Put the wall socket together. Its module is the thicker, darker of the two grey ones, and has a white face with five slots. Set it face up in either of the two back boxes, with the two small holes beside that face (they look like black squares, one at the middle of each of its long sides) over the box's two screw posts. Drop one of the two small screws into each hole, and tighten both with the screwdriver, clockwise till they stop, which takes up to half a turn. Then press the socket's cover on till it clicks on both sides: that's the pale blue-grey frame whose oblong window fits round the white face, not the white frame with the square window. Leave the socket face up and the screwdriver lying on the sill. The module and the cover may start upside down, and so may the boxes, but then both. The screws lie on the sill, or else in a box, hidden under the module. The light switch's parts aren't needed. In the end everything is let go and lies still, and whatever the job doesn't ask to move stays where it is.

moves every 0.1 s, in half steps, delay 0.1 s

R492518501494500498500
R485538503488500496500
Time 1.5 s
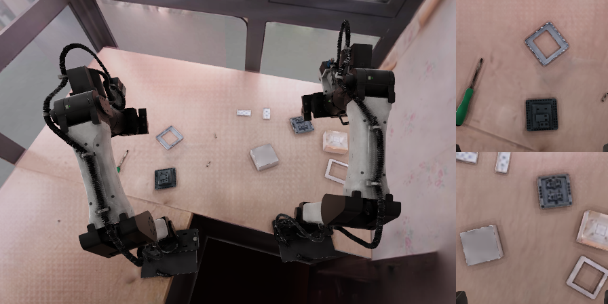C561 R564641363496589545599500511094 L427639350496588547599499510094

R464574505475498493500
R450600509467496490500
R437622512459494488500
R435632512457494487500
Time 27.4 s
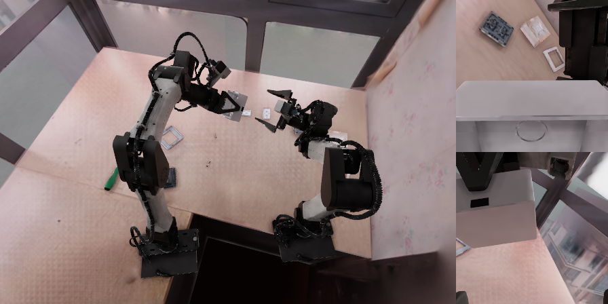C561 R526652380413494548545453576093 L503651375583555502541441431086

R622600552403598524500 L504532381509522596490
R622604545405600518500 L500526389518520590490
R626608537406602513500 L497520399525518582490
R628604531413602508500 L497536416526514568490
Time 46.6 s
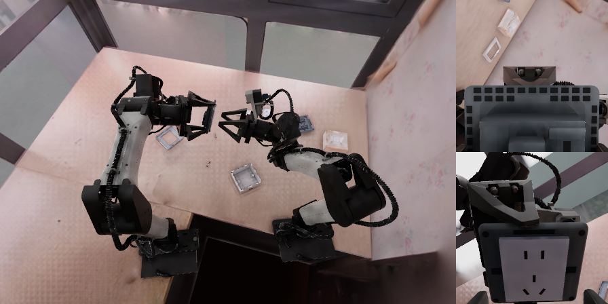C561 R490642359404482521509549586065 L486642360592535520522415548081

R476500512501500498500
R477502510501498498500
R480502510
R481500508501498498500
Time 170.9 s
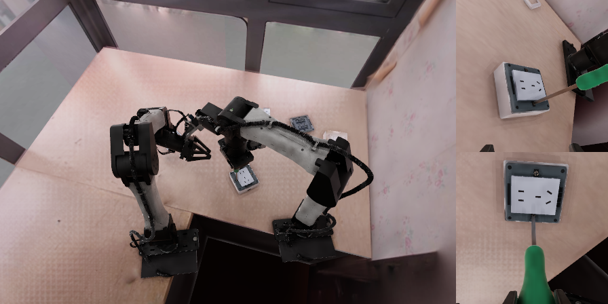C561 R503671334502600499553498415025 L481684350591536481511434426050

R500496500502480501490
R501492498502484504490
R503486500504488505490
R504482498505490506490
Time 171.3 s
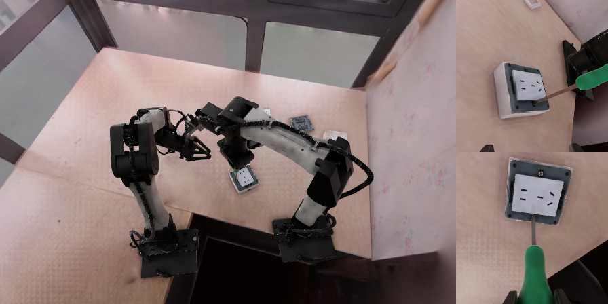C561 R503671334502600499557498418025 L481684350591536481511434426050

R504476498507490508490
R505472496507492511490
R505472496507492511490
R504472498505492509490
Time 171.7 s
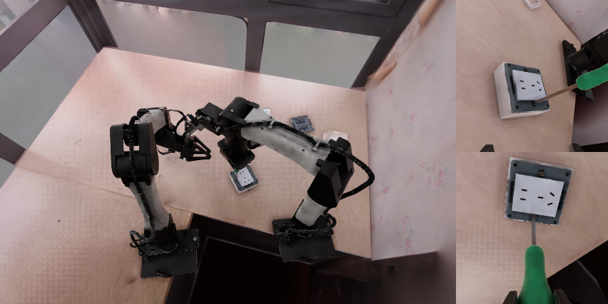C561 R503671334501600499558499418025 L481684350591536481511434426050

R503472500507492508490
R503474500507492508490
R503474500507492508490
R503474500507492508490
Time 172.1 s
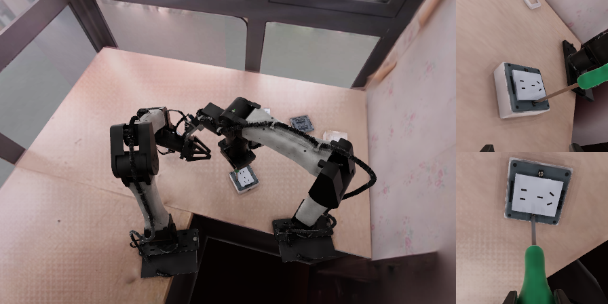C561 R503671334500600500558500419025 L481684350591536481511434426050

R501476498505494506490
R500482500504496505490
R499490502
R499492502
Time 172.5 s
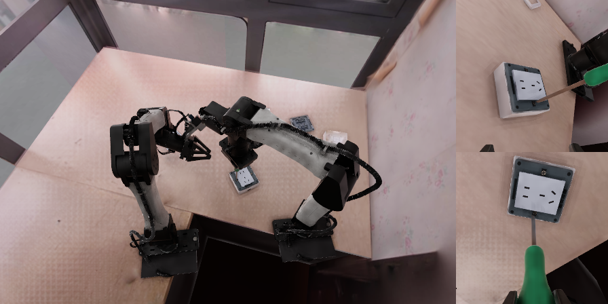C561 R504669333498600501561502420025 L481684350591536481511434426050

R499492502
R499494502
hold
hold
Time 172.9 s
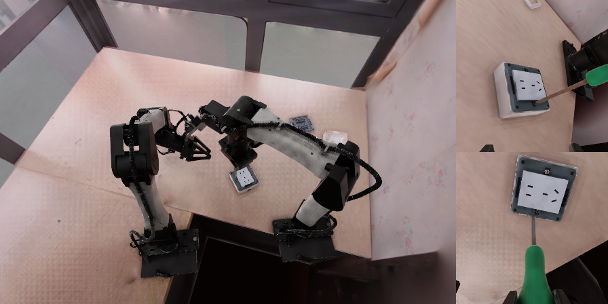C561 R503668334497600502561504421025 L481684350591536481511434426050

hold
R502494497502486501490
R502488497503470502490
R501486496504438501490
R499488494506412499490
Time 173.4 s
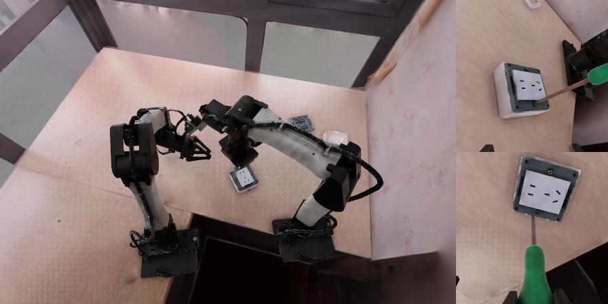C561 R503666334495600503569506428025 L481684350591536481511434426050

R499496494504382495490
R499500492505360494490
R497502490506342492490
R495504491505330491490
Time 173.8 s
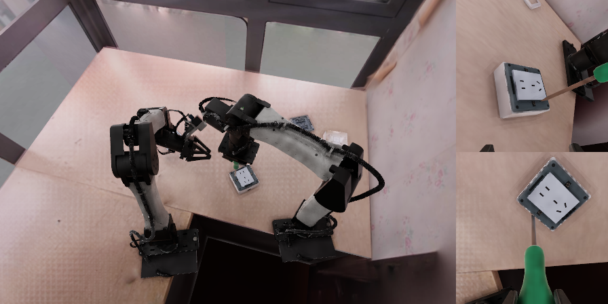C561 R504665334495600503595506471025 L481684350591536481511434426050

R495504491505326491490
R493504492505322491490
R493508492505320491490
R491508493503320490490
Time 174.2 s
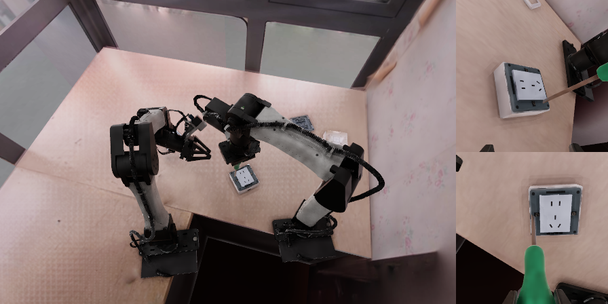C561 R504665333496600503587502549025 L481684350591536481511434426050

R489510491502320491490
R488510493502322491490
R488514493500330490490
R486516495500338490490
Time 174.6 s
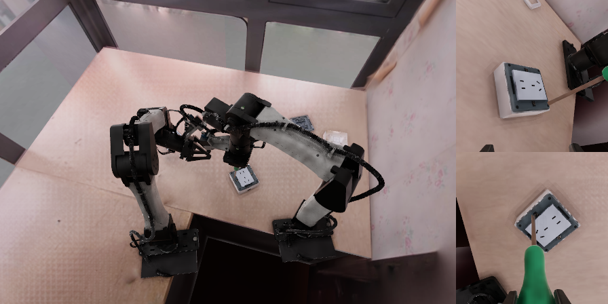C561 R504664332496600502522498598025 L481684350591536481511434426050

R486516495499358492490
R488516496499374492490
R488516496498406493490
R488516496498434493490
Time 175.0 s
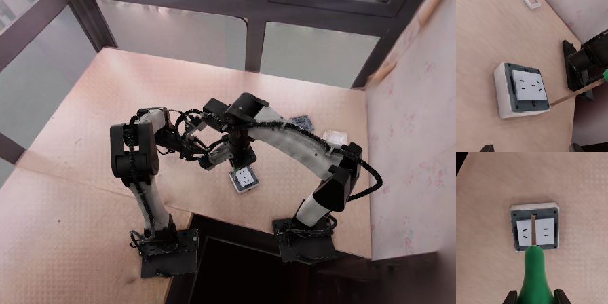C561 R503664331497600502452497588025 L481684350591536481511434426050

R490516497498460493490
R490516497498476493490
R490516497496486495490
R491516495496490495490
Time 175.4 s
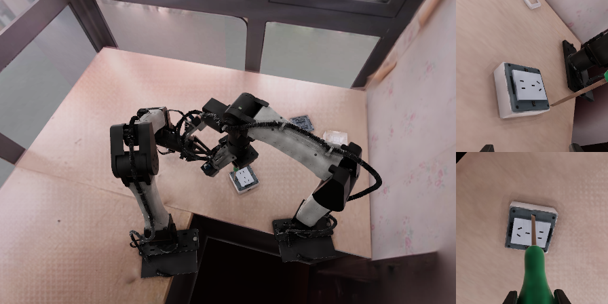C561 R503664331497600502440497580025 L481684350591536481511434426050

R491516495496494495490
R491516495496494495490
R492514497496496495490
R496510499
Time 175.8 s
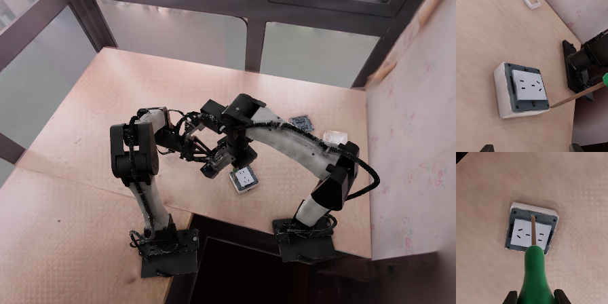C561 R503665331499600501438499578025 L481684350591536481511434426050

R497504500
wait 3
R502504507
R506508512500502500490
R506510512
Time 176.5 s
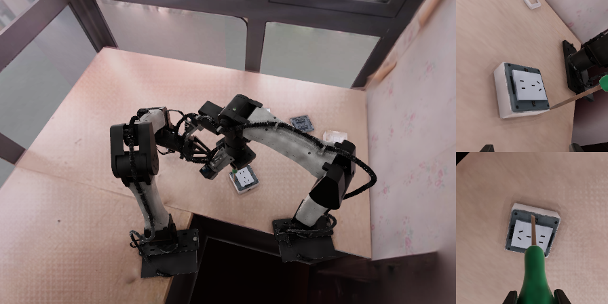C561 R502666331500600500436500577025 L481684350591536481511434426050

R507512513
R509516517
R509518517500506500490
R509522517
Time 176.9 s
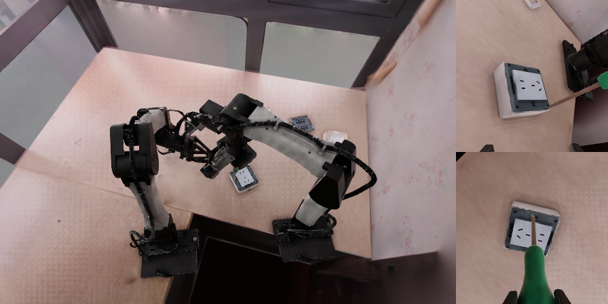C561 R503666332500600500437500577025 L481684350591536481511434426050

R508524516
R506522518
R503516515
R501512511
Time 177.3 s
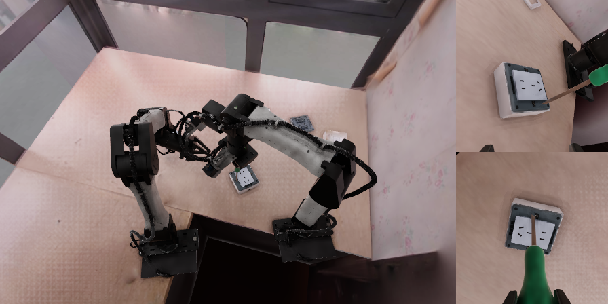C561 R504668333501600499437501578025 L481684350591536481511434426050

R501510508
R501510508
R501510508
R501508508
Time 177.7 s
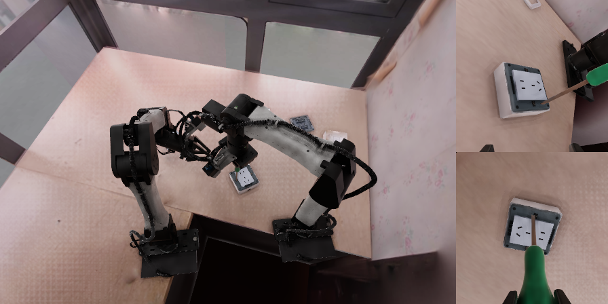C561 R504669333501600499437501578025 L481684350591536481511434426050

R501504506
hold
hold
R501496498
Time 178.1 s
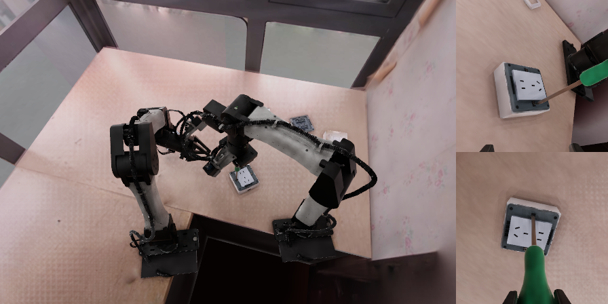C561 R504670334501600500438501578025 L481684350591536481511434426050

R501496498
R501496498
R503496500
R501496498
R501496498
hold
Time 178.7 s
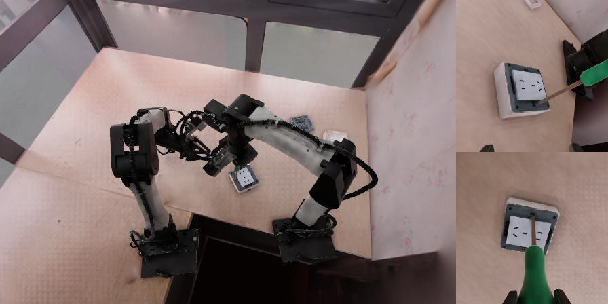C561 R504669334500600500438500579025 L481684350591536481511434426050

hold
hold
R503500502
R504500505500502500490
R504500505
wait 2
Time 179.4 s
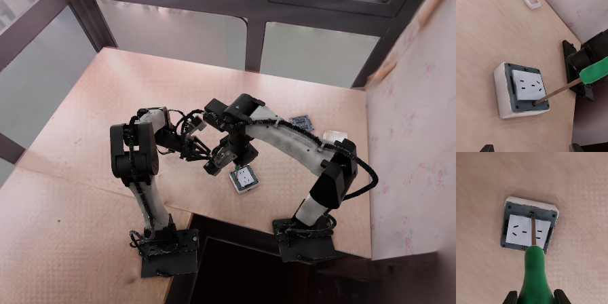C561 R504669335500600500439500579025 L481684350591536481511434426050

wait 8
R499502502498492499490
R499506502498482499490
R499508502497484498490
R496512502496490495490
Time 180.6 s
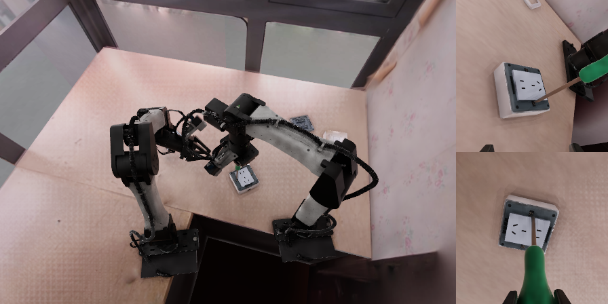C561 R505669335500600500435500576025 L481684350591536481511434426050

R496516502496494495490
R496518502495498494490
R496518502495498494490
R496518502495498494490
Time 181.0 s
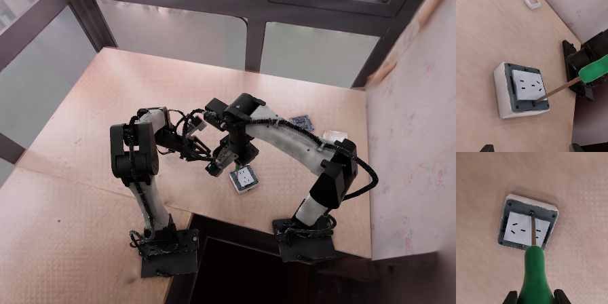C561 R505669335500600500433500575025 L481684350591536481511434426050

R496516502495500494490
R496514502496500495490
R496514502496500495490
R497510500
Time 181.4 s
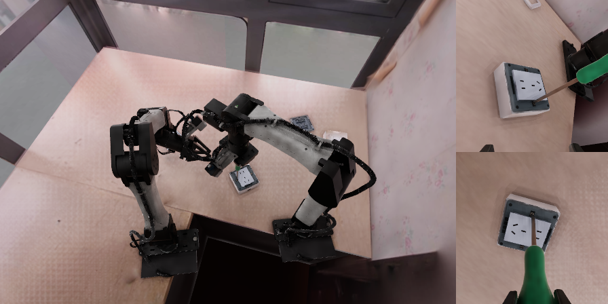C561 R504671335502600499433502574025 L481684350591536481511434426050

R497506500
hold
hold
R500506497498528496490
R500508497498558493490
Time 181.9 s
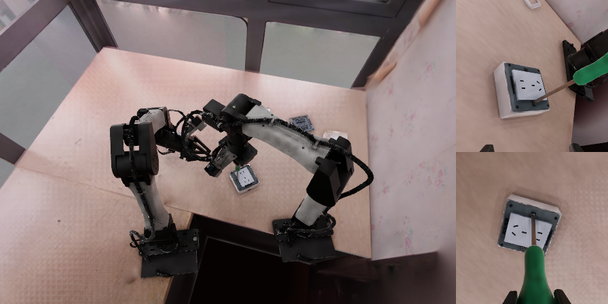C561 R504671335502600498434503575025 L481684350591536481511434426050

R501512496497582490490
R502516494496596489490
R503518492497604488490
R503522492497608488490
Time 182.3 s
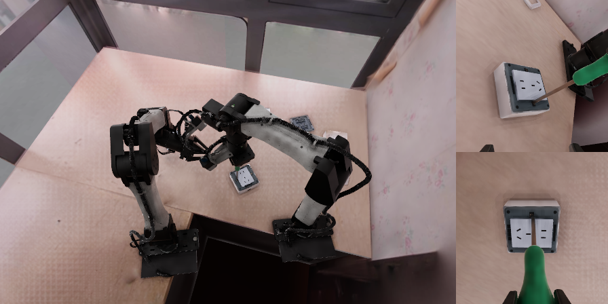C561 R504671336503600498468503595025 L481684350591536481511434426050

R502522494497582488490
R502520494496552489490
R502520494495530491490
R502520494495518491490
